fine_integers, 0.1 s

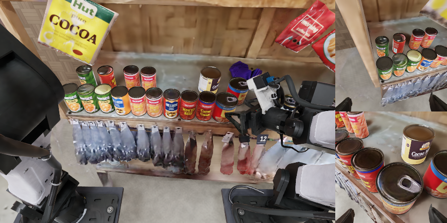R 262 -186 78, 72 55 -42, 59 -80 -4, 83. L 203 355 222, 84 -26 -48, -29 -96 1, 86. Camera -129 12 494, 67 1 -74, 2 -100 0
26203,-18555,7810,-22701,-7165,-14263,8257,20259,35533,22194,25452,-3793,15109,8558

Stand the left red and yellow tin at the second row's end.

26483,-18786,7912,-22751,-7287,-14446,8326,20253,35538,22198,25442,-3787,15129,8594
